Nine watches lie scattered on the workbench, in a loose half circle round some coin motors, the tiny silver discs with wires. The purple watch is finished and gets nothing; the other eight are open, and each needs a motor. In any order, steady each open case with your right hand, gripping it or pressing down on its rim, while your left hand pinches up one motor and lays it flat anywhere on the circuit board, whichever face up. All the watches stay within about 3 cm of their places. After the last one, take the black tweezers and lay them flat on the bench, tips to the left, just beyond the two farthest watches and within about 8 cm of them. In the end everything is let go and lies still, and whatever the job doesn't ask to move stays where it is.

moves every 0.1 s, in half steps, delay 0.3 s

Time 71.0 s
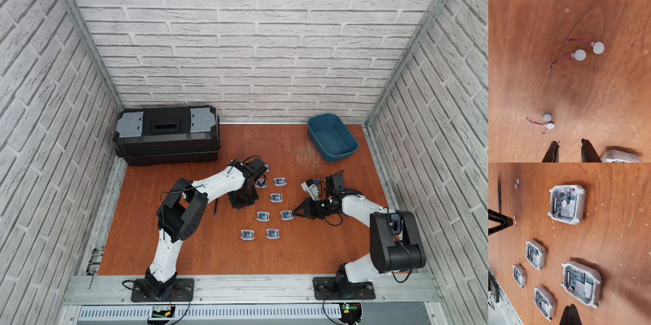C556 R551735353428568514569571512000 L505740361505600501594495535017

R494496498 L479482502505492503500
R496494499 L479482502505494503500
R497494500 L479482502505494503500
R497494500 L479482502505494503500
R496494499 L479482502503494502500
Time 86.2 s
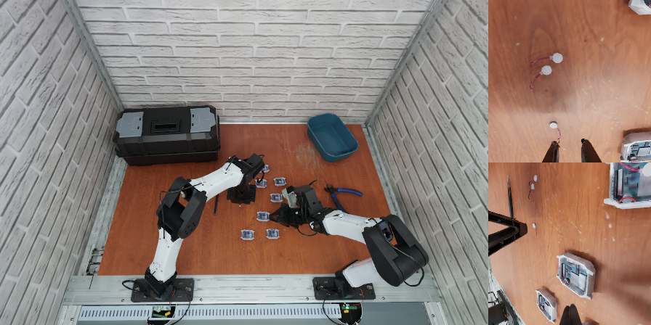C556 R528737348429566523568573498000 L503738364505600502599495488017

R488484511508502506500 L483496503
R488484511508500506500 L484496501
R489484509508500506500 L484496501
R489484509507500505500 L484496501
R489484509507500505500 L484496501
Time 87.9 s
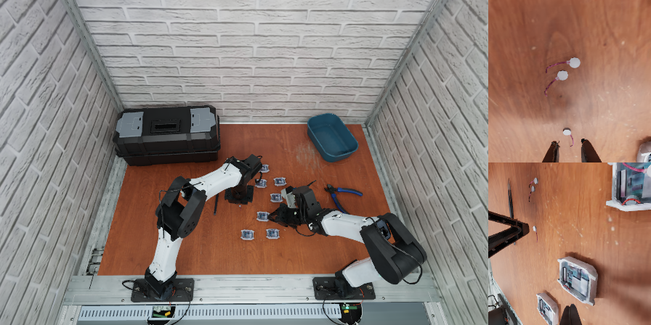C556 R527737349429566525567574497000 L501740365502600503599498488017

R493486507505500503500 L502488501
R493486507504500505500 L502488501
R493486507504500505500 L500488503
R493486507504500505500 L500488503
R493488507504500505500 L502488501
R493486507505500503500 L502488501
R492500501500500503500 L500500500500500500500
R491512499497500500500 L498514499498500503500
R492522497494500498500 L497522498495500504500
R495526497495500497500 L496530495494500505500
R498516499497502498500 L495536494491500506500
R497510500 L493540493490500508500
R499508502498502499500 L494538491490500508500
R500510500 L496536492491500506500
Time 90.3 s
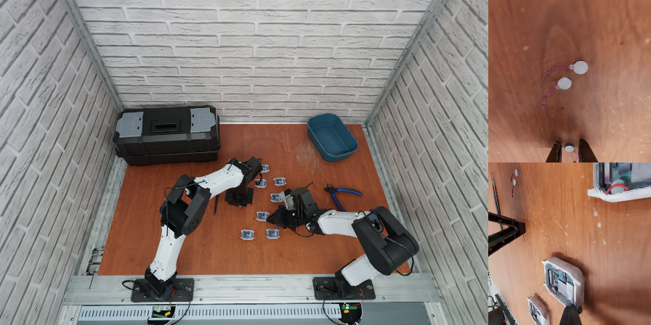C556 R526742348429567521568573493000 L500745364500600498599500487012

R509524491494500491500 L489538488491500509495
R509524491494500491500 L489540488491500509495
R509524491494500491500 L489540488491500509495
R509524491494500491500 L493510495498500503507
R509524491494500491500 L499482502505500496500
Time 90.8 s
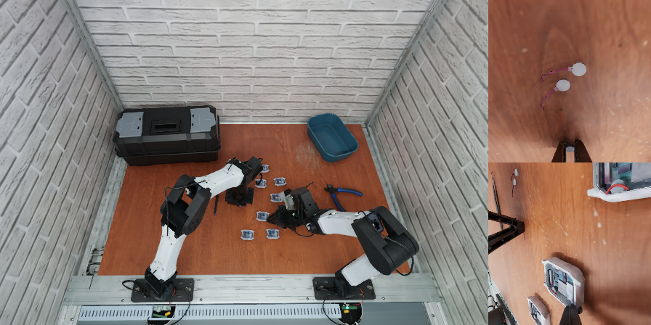C556 R526742348429567521567573493000 L500745364500600499599500487006

R509524491494500491500 L502474504508500496500
R509524491494500491500 L503446507509498494500
R509524491494500491500 L506418509511498491500
R509524491494500491500 L526408498510498482500
R509524491494500491500 L547406489508498474500
R509524491494500491500 L570430473503496468500
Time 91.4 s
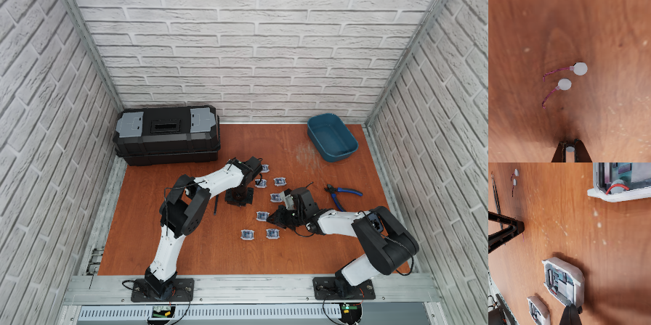C556 R526742348429567521567573493000 L500744364500600499599500487006

R509524491494500491500 L586452458499496467500
R509524491494500491500 L582466460496496470500
R509524491494500491500 L578478462498496472500
R509524491494500491500 L566482468497494473500
R509524491494500491500 L561486472498494474500
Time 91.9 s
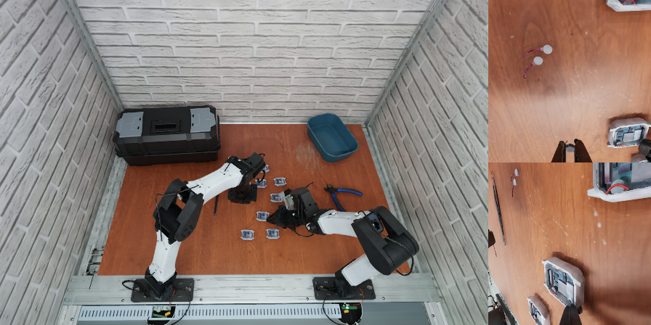C556 R526742348429567521567573493000 L509734360511599502599489488006

R509524491494500491500 L560482474500496476500
R509524491494500491500 L550478481501498478500
R509524491494500491500 L542480486502498480500
R509524491494500491500 L536484491501498481500
R509524491494500491500 L532488489501498481500
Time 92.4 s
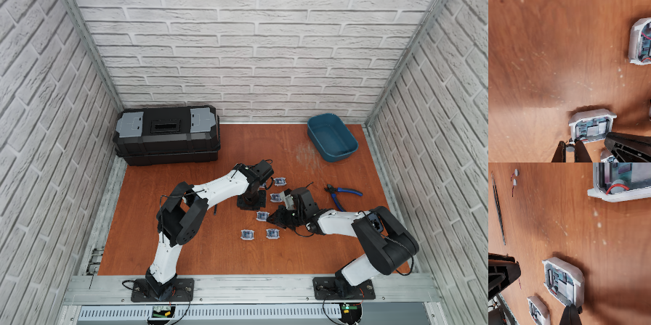C556 R526742348429567521567573493000 L517737356520598500598480490006

R509524491494500491500 L532486489501498481500
R509524491494500491500 L534486487501500481500
R509524491494500491500 L534484487501500481500
R509524491494500491500 L533480491502500484500
R509524491494500491500 L527478492500500486500
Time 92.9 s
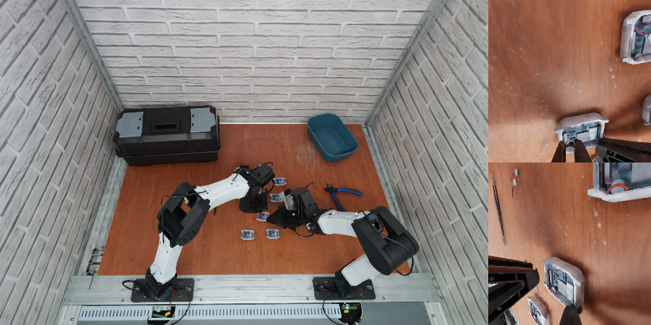C556 R526742348429567521567573493000 L519740355524597500597476492006

R509524491494500491500 L525474493502500487500
R509524491494500491500 L522476493501500488500
R509524491494500491500 L520476492501500488500
R509524491494500491500 L519476491500502490500
R509524491494500491500 L519476491501502491500
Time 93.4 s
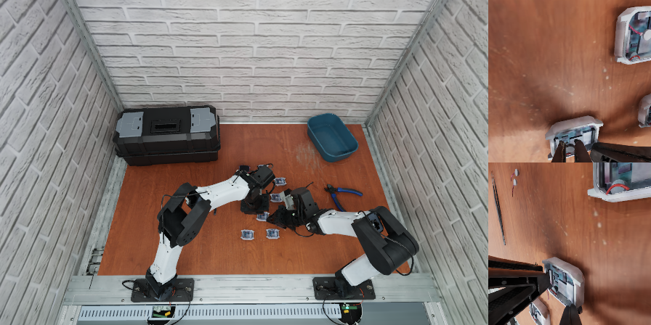C556 R526742348429567521567573493000 L521740354527596500596473492006

R509524491494500491500 L519476491501502491500
R509524491494500491500 L519476491501502491500
R509524491494500491500 L517476493501502491500
R509524491494500491500 L517476493501502491500
R509524491494500491500 L517476493501500491500
R509524491494500491500 L517476493501500491500
R509524491494500491500 L517476493501502491500
R509524491494500491500 L517476493501502491500
R509524491494500491500 L517476493501502491500
R509524491494500491500 L517476493501502491500
R509524491494500491500 L517476493501502491500
R509524491494500491500 L517476493501502491500
R510524490494500491500 L516476494501502491500
R509524491494500491500 L512478496501500491500
R510524490494500491500 L507486500
R509524491494500491500 L504494501
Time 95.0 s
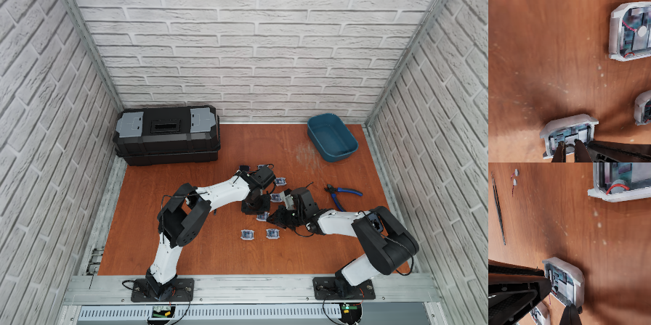C556 R526742348429567521567573493000 L522739354528596500596472492006

R509524491494500491500
R509524491494500491500
R509524491494500491500
R509524491494500491500 L497510498498500503500
R509524491494500491500 L493520495497502505500
R509524491494500491500 L492528494495502507500
R509524491494500491500 L490536493493502507500
R509524491494500491500 L490540493491502509500
R509524491494500491500 L490544493491502509500
R509524491494500491500 L487546494490502510500
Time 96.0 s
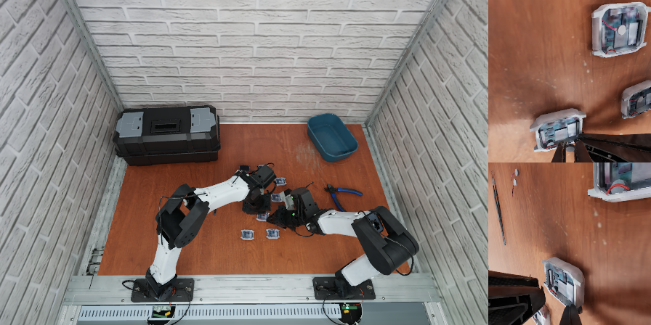C556 R526742348429567521567573493000 L523738353531595500595469492006

R509524491494500491500 L490546493492502511500
R509524491494500491500 L489544495493502510500
R510524490494500491500 L489542495493502510500
R510524490494500491500 L489536495494502508500
R509524491494500491500 L491534496494502508500
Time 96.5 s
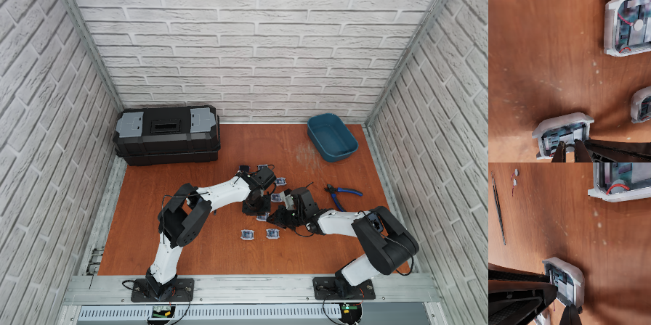C556 R526742348429567521567573493000 L523740353529596498595471492006

R509524491494500491500 L491532496494502508514
R510524490494500491500 L491532496494502508505
R510524490494500491500 L491530496495502507500
R510524490494500491500 L491528496495502507500
R509524491494500491500 L491528496495502507500
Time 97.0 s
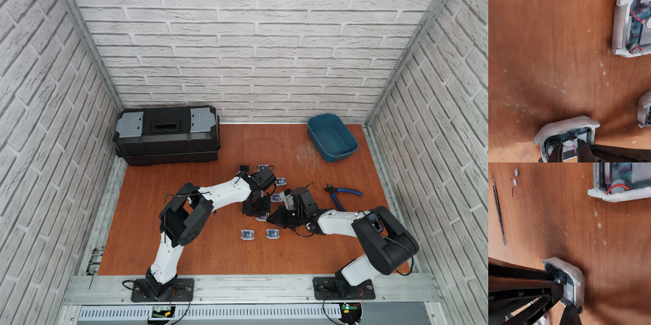C556 R526742348429567521567573493000 L522742353528596497596472493015

R509524491494500491500 L491528496495502507500
R510524490494500491500 L491528496495502507500
R503498500502500497500 L494502501499502502500
R497472508510502502500 L501476506505502496500
R496438509514502505500 L503446507507502493500
R495408511517502507500 L504418508509500491500
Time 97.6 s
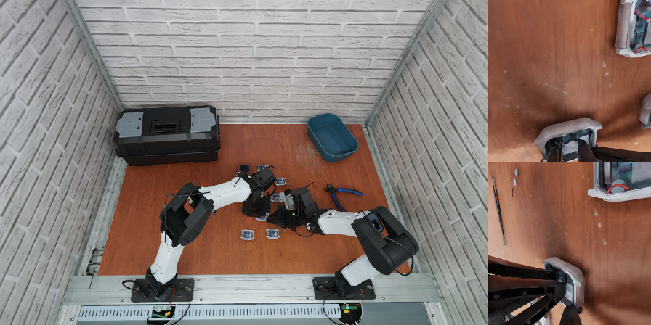C556 R526742348429567521567574493000 L522743352528596497596472492011

R500412500515498506500 L490412525511514498506
R504430488509496504500 L476416544514526508506
R515466469503494500500 L459442562514536515500
R522486454501492498500 L434474569513538524500
R519494459501492498500 L434504549506532526500
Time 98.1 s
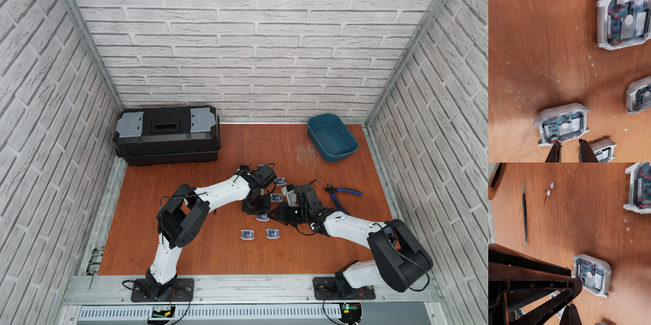C556 R527730349427563527565576499000 L523734354530596499594471486016

R521506453500492500500 L431524542504534530500
R518510454502490501500 L433522546505538528500
R516508460502492501500 L448510546507532522500
R513506465503492502500 L450510550508530520500
R510504472505492503500 L452512544506528519500
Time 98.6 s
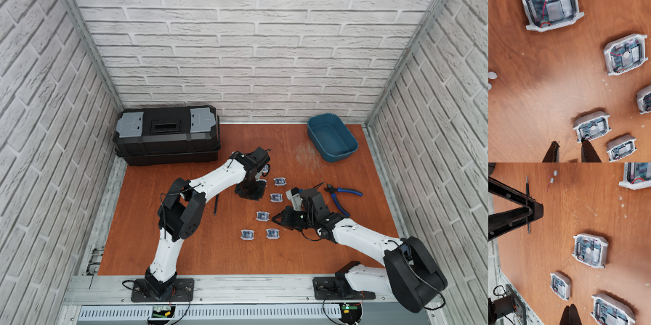C556 R531730341428564526566575500000 L514731366519598499592482466016

R510506472505492503500 L458514539506526519500
R506504477505492503500 L461516534506524516500
R500496486507492505500 L469510527505518513500
R499496492507492505500 L476510524505516511500
R498496496505494506500 L479510522505512511500
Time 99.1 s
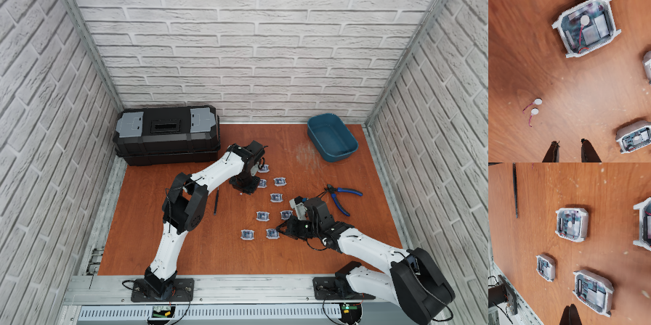C556 R534734335428565523567574501000 L507734374511599501586491451017

R498498496505494506500 L482512519503510510500
R495498497505494506500 L483514520503510510500
R497498498507494505500 L484512523503510510500
R496500499507494505500 L484512523504510508500
R496498499507494505500 L486508520504506508500
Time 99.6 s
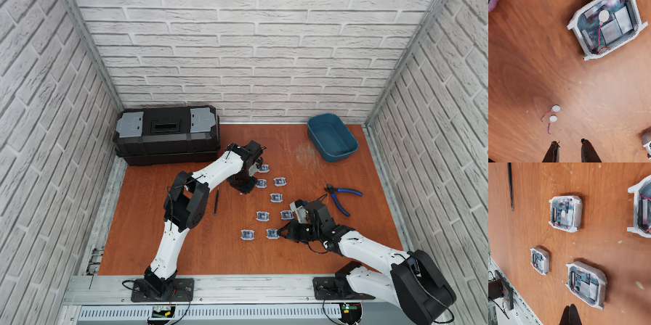C556 R535735333427565522567574502000 L504737376507600502582495443017

R494496501505496506500 L487504515504504505500
R496492502505496506500 L489504512
R495490504505496506500 L490502510
R496490502505496503500 L490502510
R494492501505496503500 L490504510
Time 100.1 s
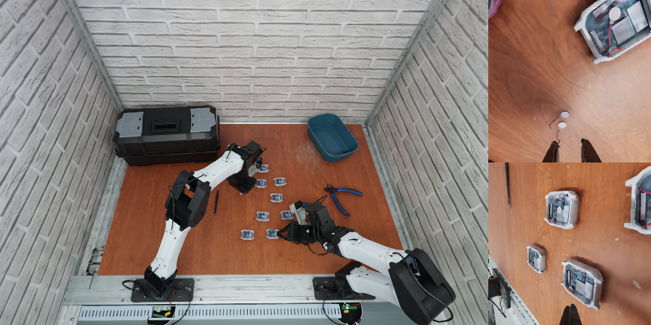C556 R535737333427565521567574503000 L503738377504600503580498439017

R494492501505496503500 L490502510
R496492502505498503500 L490504510
R498492503505498503500 L490504510
R498492503505498503500 L490504510
R498492503505498503500 L490502510
R496492502505498503500 L490504510
R496492502505498503500 L493502510
R496492502505498503500 L494502508
R498492503 L495502507
R498492503 L495500507
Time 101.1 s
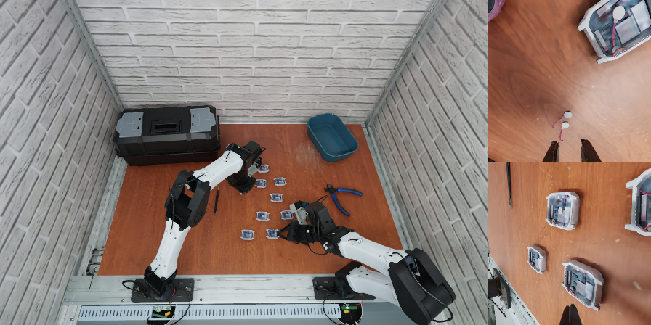C556 R535736333427564522567575503000 L502738377504600503579499439017

R498492503 L495500507
R496492502 L495500507
R496492502 L495500507
R496492502 L495500507
R498492503 L497500508
R498492503 L498500506
R499494502 L499498504
R497494500
R497494500
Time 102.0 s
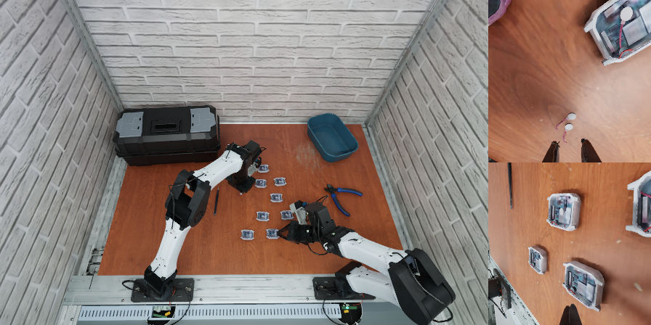C556 R535736333426564522566575504000 L502739378503600503580499440017

R497494500
R498506499497500500500 L500510500498500503500
R499518494492500497500 L500524500495500504500
R500526493489500495500 L498532496494500505500
R502530490487500494500 L495534489491500506500
R501520491491500496500 L495526489494500505500
R500514493494500498500 L496522492495500504500
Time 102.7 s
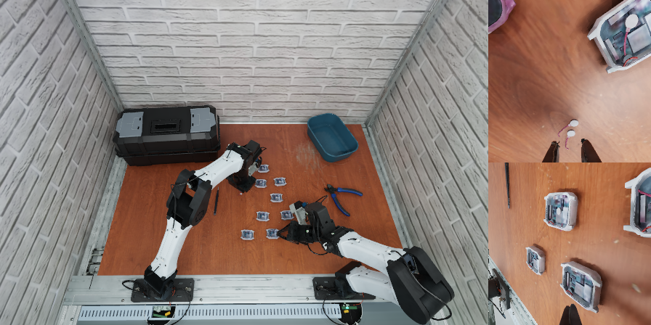C556 R535739333428566520568574502000 L502742379502600502580500440017

R501510496496500499500 L496520492495500504500
R502512494494500498500 L497522490494500505500
R502512494494500498500 L495528489492500504500
R505514493492500497500 L494534488491500506500
R507518490491500496500 L493540485491500506500
